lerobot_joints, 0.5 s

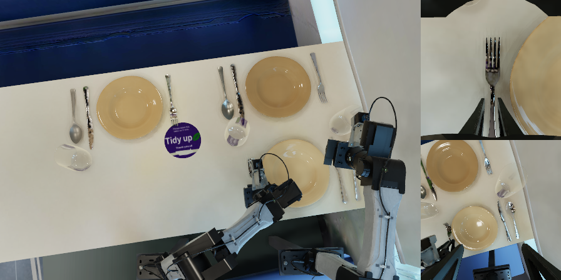R joints -10 87 90 -74 0 0, 324 -285 224, 32 -6 -95, -17 -99 0, 92. L joints -59 111 70 -42 -18 -64, 239 -59 21, 33 6 -94, 12 -99 -2, 23. Camera 188 97 1196, 18 -1 -98, -3 -100 0
{"right_j1.pos": -9.9, "right_j2.pos": 87.4, "right_j3.pos": 89.9, "right_j4.pos": -73.5, "right_j5.pos": 0.1, "right_j6.pos": -0.2, "right_grip.pos": 100, "left_j1.pos": -58.6, "left_j2.pos": 111.0, "left_j3.pos": 70.2, "left_j4.pos": -41.6, "left_j5.pos": -18.4, "left_j6.pos": -63.8, "left_grip.pos": 25}

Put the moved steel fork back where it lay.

{"right_j1.pos": -9.9, "right_j2.pos": 87.4, "right_j3.pos": 89.9, "right_j4.pos": -73.5, "right_j5.pos": 0.1, "right_j6.pos": -0.2, "right_grip.pos": 100, "left_j1.pos": -58.4, "left_j2.pos": 108.3, "left_j3.pos": 73.7, "left_j4.pos": -47.7, "left_j5.pos": -17.9, "left_j6.pos": -63.1, "left_grip.pos": 26}
